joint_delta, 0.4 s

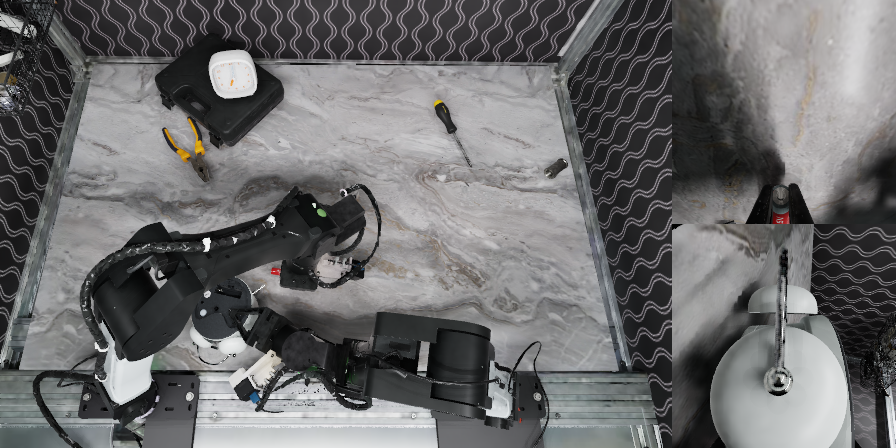R joints 79 119 33 67 16 -87, 130 129 50, 44 84 -30, 11 29 95, 53. L joints -53 118 82 -61 -5 43, 223 37 27, -1 16 -99, -99 10 3, 13. Camera 0 -28 852, 37 -1 -93, 0 -100 1

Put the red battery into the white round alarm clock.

R500500500500500500460 L612261401464633654487
